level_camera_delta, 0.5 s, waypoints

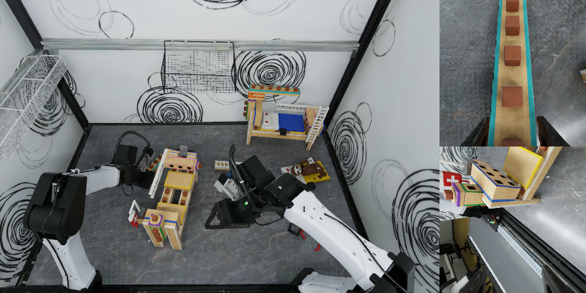R 2 664 276, -69 72 -12, 66 69 30, 56. L -279 869 556, 19 85 49, 92 1 -38, 51. Camera 897, 1 77 64, 100 -1 0

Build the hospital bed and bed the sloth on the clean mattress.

R500500500500500500499 L500501500500500500449
